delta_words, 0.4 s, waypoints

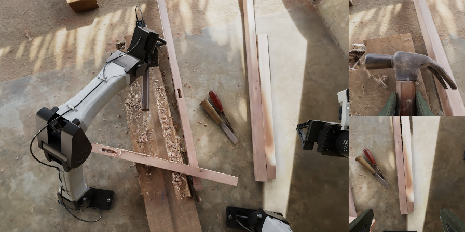R 353 465 88, 4 89 46, 99 1 -12, 92. L -118 633 423, -4 73 69, 100 1 4, 27. Camera 771, -1 96 26, 100 1 0

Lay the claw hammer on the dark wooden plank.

R right 0 L left 11 up 2 away 11 tipaway 6 ccw 4 close 27
